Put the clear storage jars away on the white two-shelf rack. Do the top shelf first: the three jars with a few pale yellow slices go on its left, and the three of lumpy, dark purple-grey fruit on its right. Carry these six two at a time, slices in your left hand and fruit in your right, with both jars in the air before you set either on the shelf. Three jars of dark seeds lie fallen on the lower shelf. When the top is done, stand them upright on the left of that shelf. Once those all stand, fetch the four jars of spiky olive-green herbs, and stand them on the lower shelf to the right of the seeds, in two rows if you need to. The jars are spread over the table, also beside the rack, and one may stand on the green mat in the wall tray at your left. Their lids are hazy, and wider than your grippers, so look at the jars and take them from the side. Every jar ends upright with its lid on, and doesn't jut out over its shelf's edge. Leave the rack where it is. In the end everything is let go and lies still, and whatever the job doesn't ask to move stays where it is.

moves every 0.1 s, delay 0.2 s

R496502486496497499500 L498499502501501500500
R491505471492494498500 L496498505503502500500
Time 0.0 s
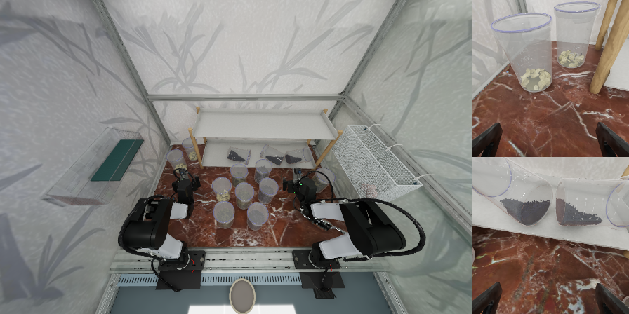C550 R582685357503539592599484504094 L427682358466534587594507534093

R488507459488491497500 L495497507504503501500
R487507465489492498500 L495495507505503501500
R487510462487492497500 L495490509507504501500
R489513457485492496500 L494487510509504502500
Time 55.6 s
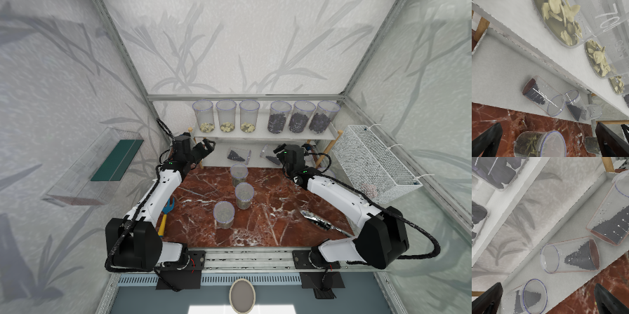C550 R564647372513544589561567458093 L467638374540546579567426509093

R504545502492503514500 L511541515489488485500
R505545502492504515500 L513541516489488484500
R506542501492503512500 L512538513490490487500
R508547501491504513500 L515540517489489486500
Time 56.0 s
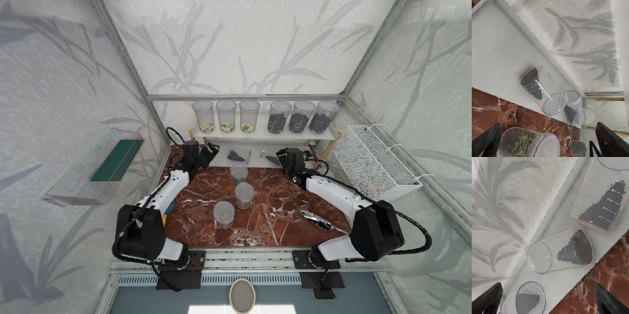C550 R566656374511549587549573453093 L471647377541548578555419521093

R507547503491504516500 L517535522489488484500
R509544508492505518500 L521539525488488482500
R510541509492505517500 L521541524487488483500
R506533506493503514500 L516531521490489486500
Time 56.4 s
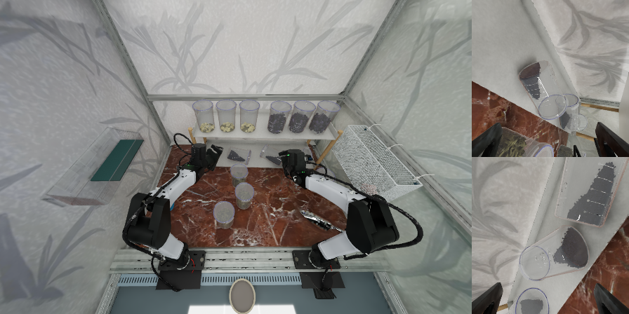C550 R571664377508554584531578446093 L478659381542551575539415536093

R506526506494501510500 L513522521493490489500
R506521507495501507500 L511517521495492491500
R507519508495500505500 L510517520495493493500
R506518507496500503500 L509520516495494494500
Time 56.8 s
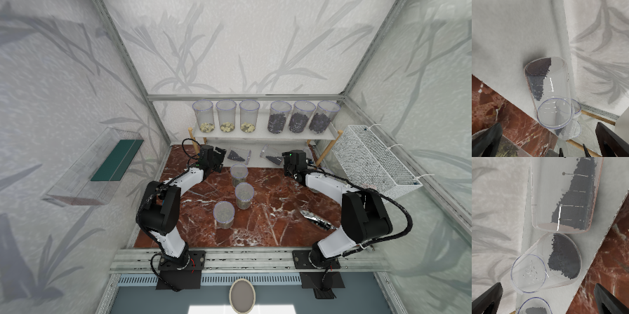C550 R574670379505558581519579442093 L482666385542554573527416546093

R504516504496499502500 L507519512495495496500
R503515503497499501500 L506518511497496497500
R504514503497499500500 L506516512498496499500
R505514504497499499500 L506515513498497499500
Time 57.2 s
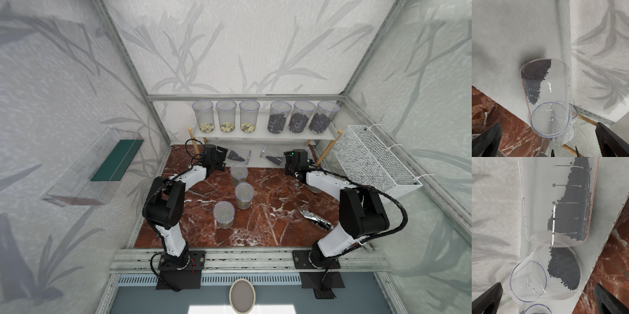C550 R576672382504559581515579441093 L484668388543554573521416550093

R505513505497499499500 L507516513498497500500
R505513505497499498500 L507516513499497500500
R503513503497498498500 L505517510498497500500
R502513501496498498500 L503516507
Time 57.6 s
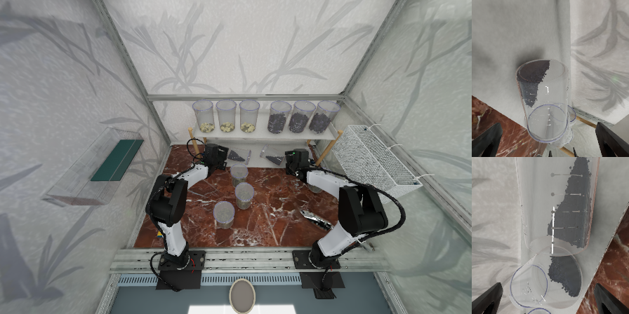C550 R578672383505559581514580441093 L486669390543553573519416550093

R501513499496498498500 L501514506
R500513499496498498500 L501513506
R499514498496498498500 L501513506
R499515498496498498500 L501512506
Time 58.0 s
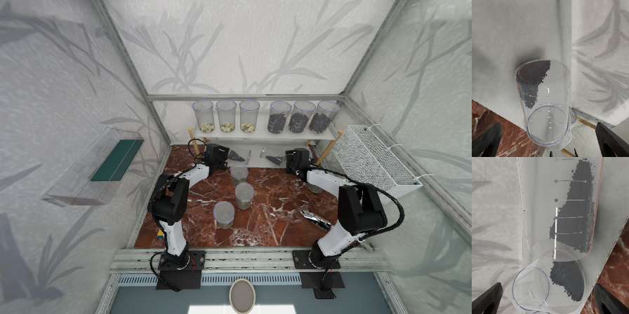C550 R579672384505558581513580442093 L487670391543554573519416551093

R500513498496498498500 L501512504
R500509498497498498500 L501508502
R500505498 L500502502
R500503498
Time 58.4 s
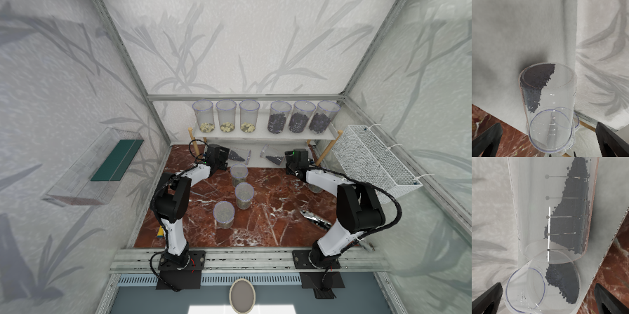C550 R579675384505560580515579440093 L487673392541555573518417552093

R500503498
R500503498
R500502499
hold
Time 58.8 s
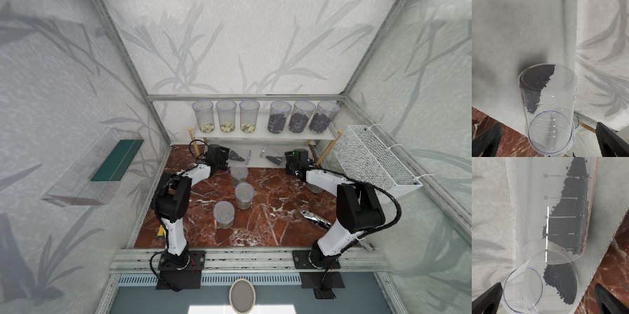C550 R579675384504561579516578440093 L487673392541554573518416552093

hold
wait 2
R511504509 L510508506500499500500
R519507516 L518514512500498500500
R521506519 L520515513500497500500
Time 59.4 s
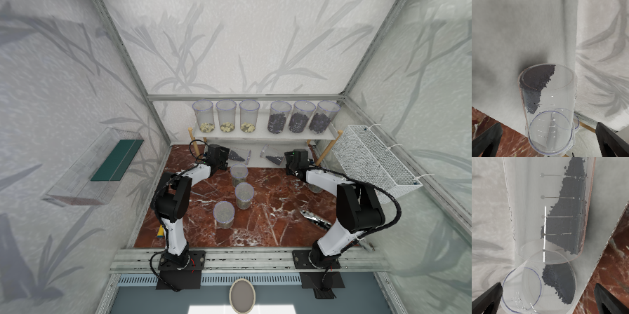C550 R579676384504561579516577439093 L487673393541554573518417552093

R518502519 L519513511
R512498517503498500500 L513507512
R510497516504498500500 L510503514
R509497514504499500500 L508503512
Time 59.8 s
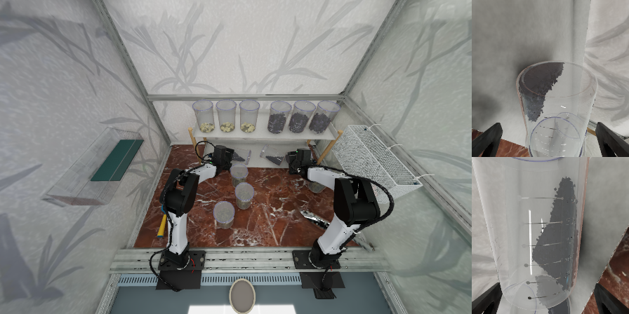C550 R587680388505564577515576436093 L494679397540556573518417553093

R507498512503499500500 L507504507
R506498510 L506504505
R506498509 L506503505
R506498509 L507503505
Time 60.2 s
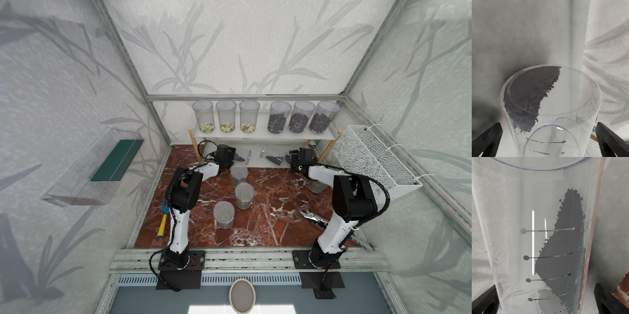C550 R589681391505563578515576437093 L496680400539555574517417553093

R507499509 L507503505
R507499509 L507504504
R505498506 L505503502
R503498505 L503502501
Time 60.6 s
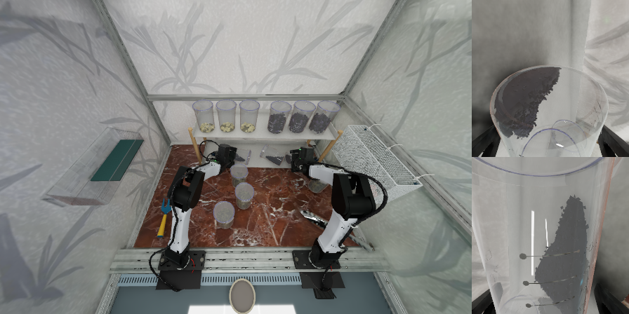C550 R591682393504563578516577438093 L497681402539554574517417552093

R502497503 L502501500
R502497503
R501497503 L502501499
R501497503 L502501499
R501497503
R501497503
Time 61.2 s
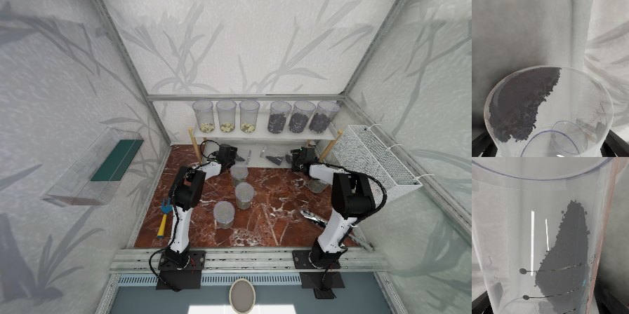C550 R592682394504562578516577438093 L498682402539554574517417552093

R500497502
R500498502
R500498501
R500498501
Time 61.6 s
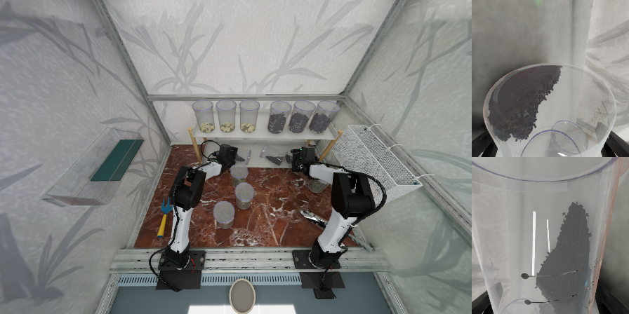C550 R592682394504562578516577438093 L499682402539555574517417553093

hold
hold
R500499500501500500460 L500500500500500500460
R500499500500500500460 L500501500500500500460
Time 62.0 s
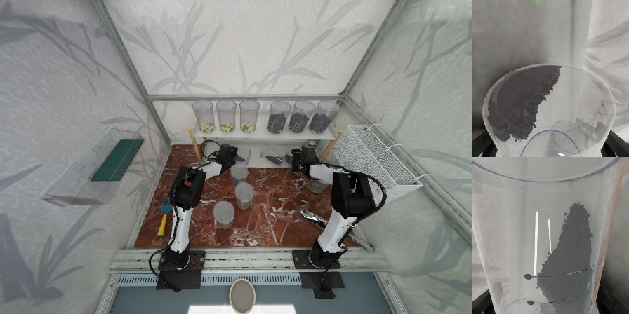C550 R592682394504562579516577439093 L499682402539554574517416552093

R500501499500500500460 L499502499499500501460
R500500499500500500460 L499501499499500501460
R500500499500500500460 L499501499499500500460
R500486492501502500490 L495476499507499498490
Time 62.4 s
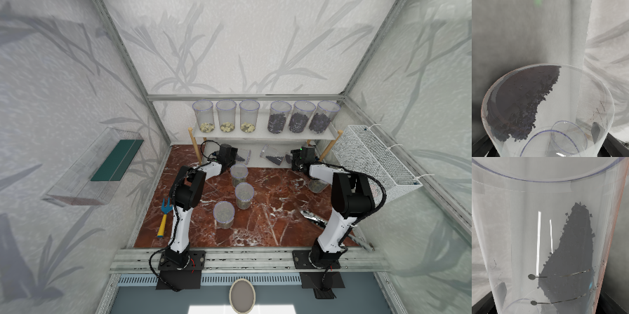C550 R592682395504561579516578439085 L499682402539554575516416552084

R500472485502503500490 L491451499514498496490
R497468474500502500490 L477444499519493495490
R494464465499501499490 L466437501522489495490
R494464470500500499490 L466434506523489495490
R492461473500498499490 L462436507520485495490
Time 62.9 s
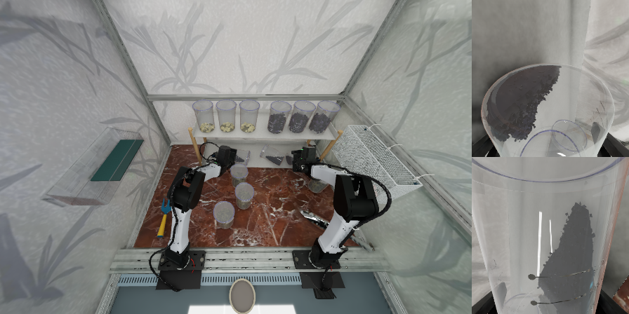C550 R592679390505564577515576437085 L496681400537552577515415551084

R490459474499497498490 L461440502516483496490
R489457473499495498490 L462446496512482496490
R488455473498494496490 L463447487507482495490
R488455474498493494490 L462448479504481494490
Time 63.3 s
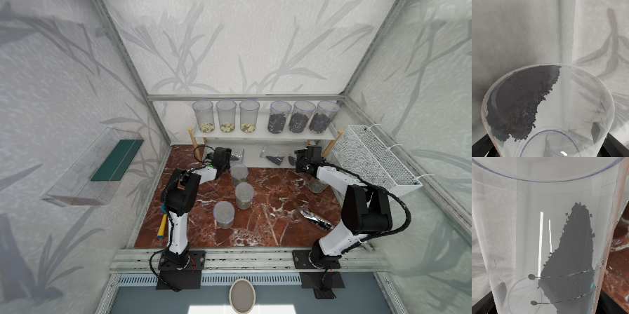C550 R591670382504566575516574434085 L487677399526548584510412547084

R488458478498492494490 L463451475501483494490
R486467479496492493490 L464450474499485493490
R484475480494492493490 L465451474497488491490
R482481480493492493490 L466454473495490491490
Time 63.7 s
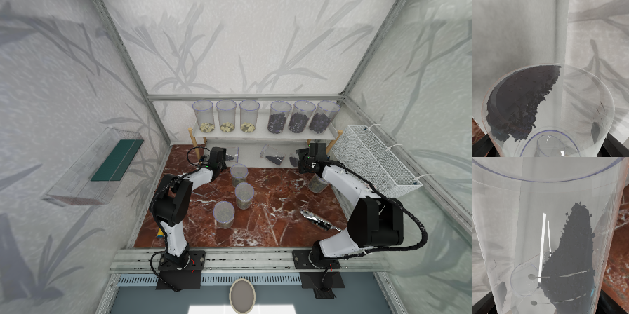C550 R589662375503570571523569432085 L478669392515549586502413550084

R481489478491492492490 L467460467490492492490
R481494475489492491490 L470467462487494493490
R485494479492494492490 L479472468489496494490
R485497476490494491490 L480474467488498494490
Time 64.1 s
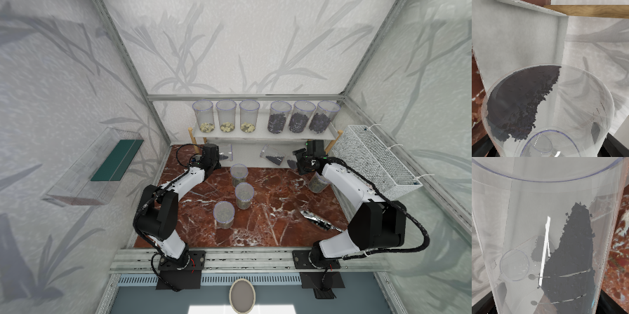C550 R582661368500579562534558426085 L468660382509559580491420560084

R486501472489494490490 L480477464486500495490
R490498478492496491490 L483479471489501495490
R491504473490496491490 L482487473489500496490
R494509468488496490490 L483498474487501496490
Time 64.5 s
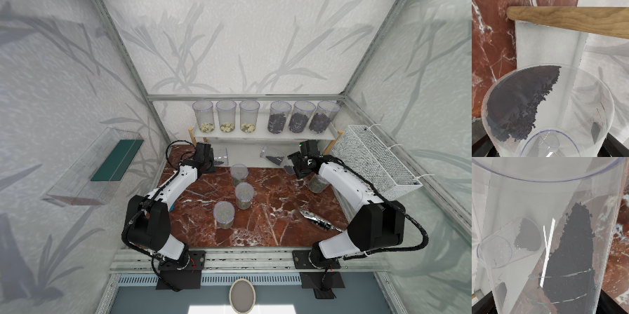C550 R577663362501585553542548423085 L462660374509571570489431571084

R495510468488496490490 L484502475487501496490
R494513464487495489490 L481505472485500496490
R495517460486494488490 L480506471483501496490
R498515464488495489490 L485502476486501496490
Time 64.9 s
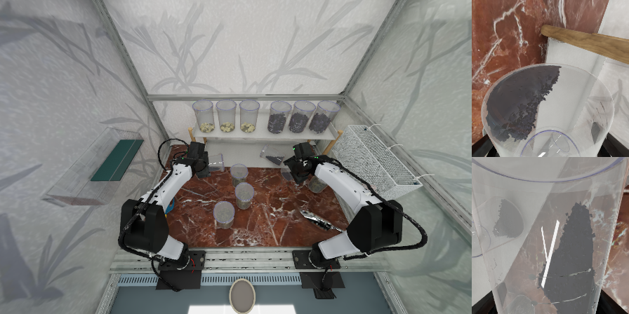C550 R574666355504590543549536421085 L457664366509581557486444582084

R500521461486495489490 L484506475484501496490
R501523459484494488490 L485514472481501496490
R502520463486495488490 L487515475483501496490
R500524463485493488490 L485520472480501496490
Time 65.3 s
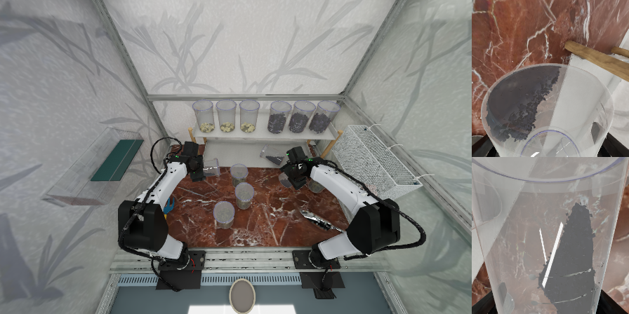C550 R570672346508594532558522421085 L450668359511590542483460590084

R500529463485491487490 L485522470477500495490
R502526469487493488490 L489515476482500495490
R502529473486492489490 L488519477480498496490
R502531480487492490490 L489522477477497496490
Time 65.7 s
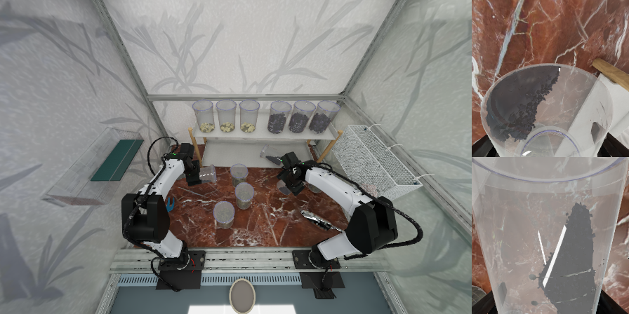C550 R567679338512597522566509425085 L444676353512597523480479596084

R505533483488494491490 L489529486478496496490
R506531484490496491490 L490532490480496496490
R507520486493498493490 L494522490485497497490
R507514488495499494490 L499514485489499497490
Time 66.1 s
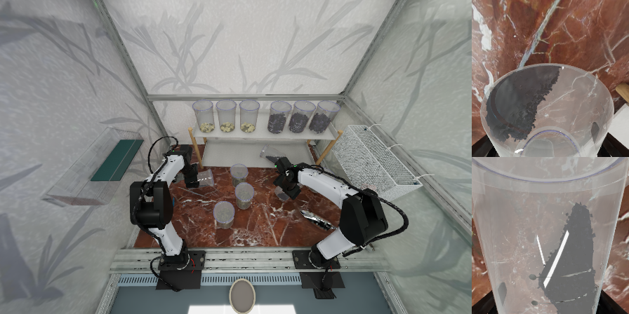C550 R566687336514598515570501428085 L441685352512599509477494597084

R508512487496499494490 L502509482492499497490
R508513485495500494490 L502509479492500497490
R506509488496500495490 L501507483494499497490
R504505492497500496490 L501504487495499498490
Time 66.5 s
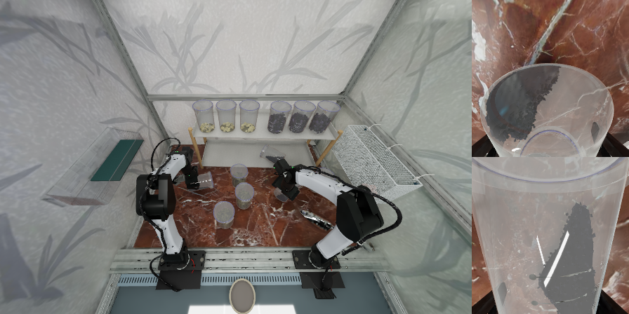C550 R566690337515598514571500429085 L440691353512599502476501597084

R503504493498500497490 L500501491496499498490
R503504493498500497490 L500501491496499498490
R501503496 L500500492496499499490
R500502498499499498490 L499498494497499499490
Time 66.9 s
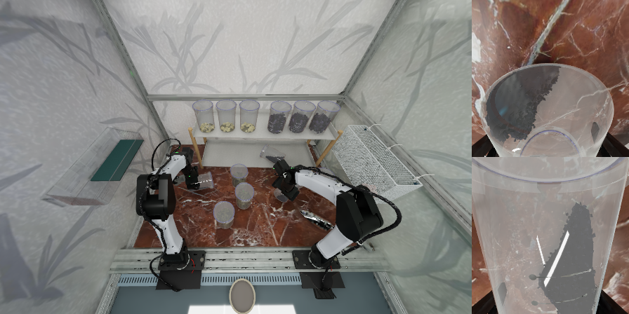C550 R566691336515598514571499429085 L440692353512599503476500597084

R498501500500499499490 L499497496498499499490
R498501501 L499496496
R498501501 L499496495
R498501500 L500496493497499499490
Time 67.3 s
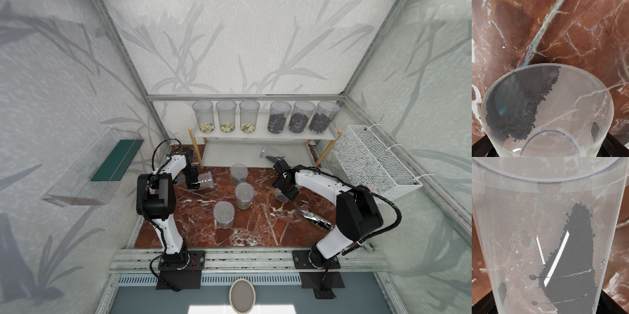C550 R566691336515598514571499429085 L440692355512599505476498597084

R498501500 L500497491496499499490
R498501500 L500497490496499499490
R498501501 L500497490496499499490
L500497492497499499490
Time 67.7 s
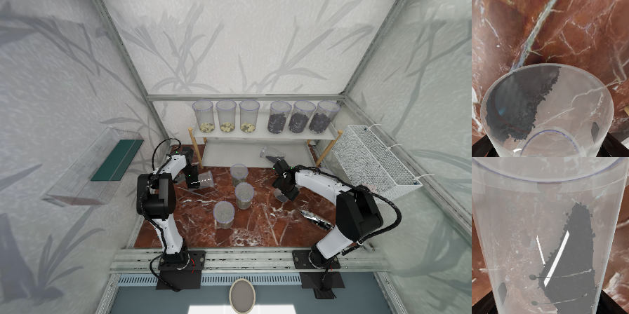C550 R566691336515598514571499429085 L440692355512599505476498597084

L499497494
L499497497
L499497499
L500497500
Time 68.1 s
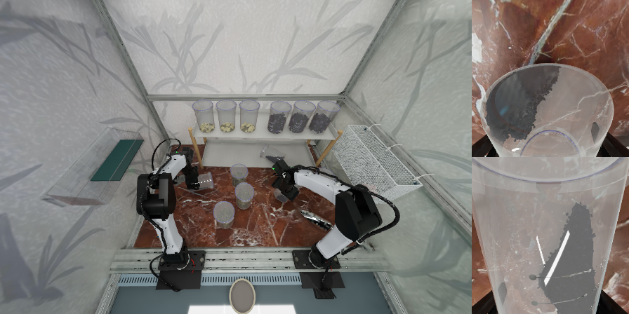C550 R566691336516598514571498430085 L440692353512599502476501597084

L500497501
L500497501
L500497501
L500497501
L501497501
L501498501
L501498501
hold
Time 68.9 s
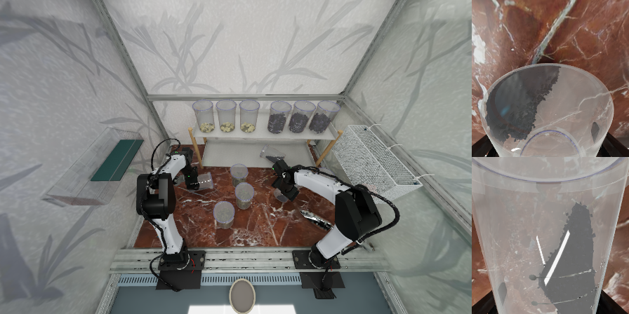C550 R566691336516598514571498430085 L439692353512599502475501597084

hold
hold
hold
R499500500501500501514 L500500500500500500514
R499500500501500501510 L500500500500500500510
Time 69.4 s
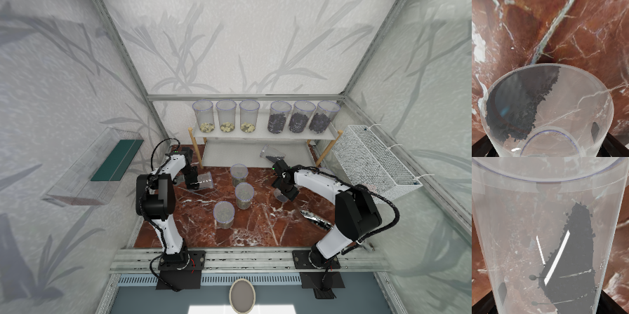C550 R566691336516598514571498430085 L440691353513599502475501597084

R499500500500500501509 L500500501500500500509
R504500493497501498500 L499502500
R508501488495501497500 L499504499
R509502486494502497500 L499505498
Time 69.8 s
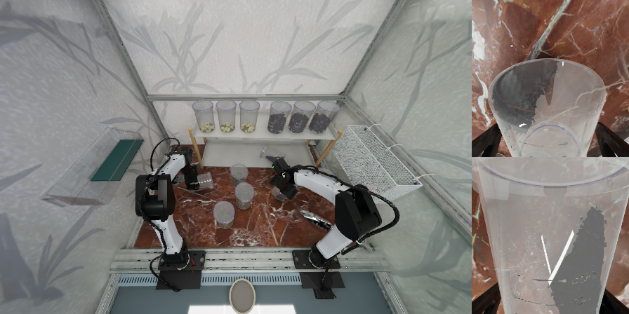C550 R563691340512597520572505431093 L440690353513599504475500597093

R507493486495502497500 L497491495
R505484486496502497500 L495477491497501501500
R504475486497502497500 L493461491498504502500
R505469485497502496500 L491449492499506502500
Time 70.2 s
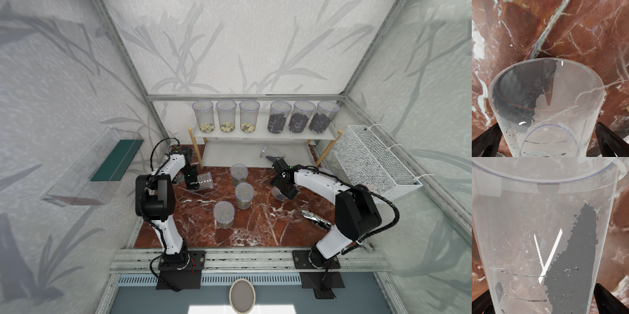C550 R564690338513598516572502431093 L440689353513599503475500597093

R505463488499501496500 L494464491498514503500
R505460490500499495500 L496484488495521505500
R505470495500495492500 L498501484493527506500
R506480498499492488500 L499505485493530506500
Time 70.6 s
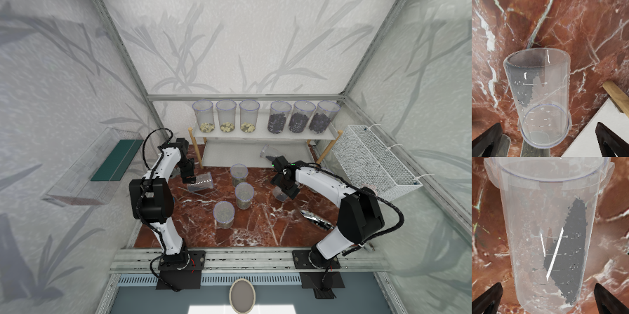C550 R563682336514598514572499431093 L438675355512599507480496598093

R507489500499489486500 L499504489495531506500
R508494502498488484500 L500503491496532507500
R508496505498487484500 L501503491496532507500
R508496508499487484500 L501503492496532507500
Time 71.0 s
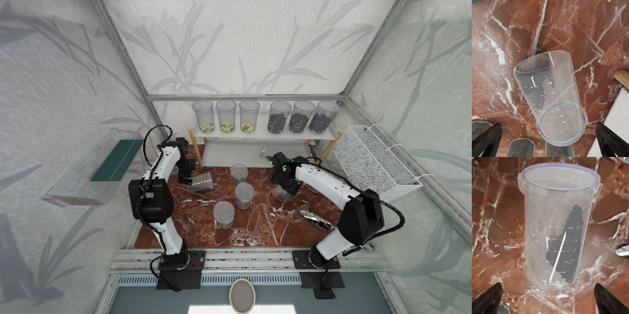C550 R562675337520597517578495437093 L438674352509600502505498600093

R508495510500487484500 L500502492496532507500
R508495512500487484500 L500502492496532507500
R507495513501487484500 L500503492496533507500
R506496514501487484500 L500503492496533507500
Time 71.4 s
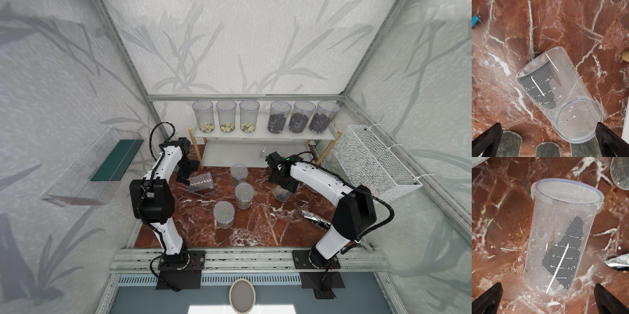C550 R562675339529594519584485448093 L438674351505600499532499595093

R506496514501486483500 L500502493496533507500
R505495516501486483500 L500502493496532507500
R506495516501487484500 L500501493497531507500
R506494516502489485500 L499501494497529507500
